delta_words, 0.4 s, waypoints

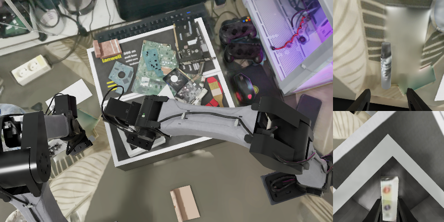R -67 803 158, -16 98 8, 34 -2 94, 25. L -296 961 158, -12 99 1, -56 -8 82, 54. Camera 1038, 0 97 26, 100 0 0

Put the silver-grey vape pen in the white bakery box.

R left 4 down 4 away 2 tipaway 0 open 13 L left 2 down 8 near 1 tipnear 2 cw 1 tipleft 1 close 1
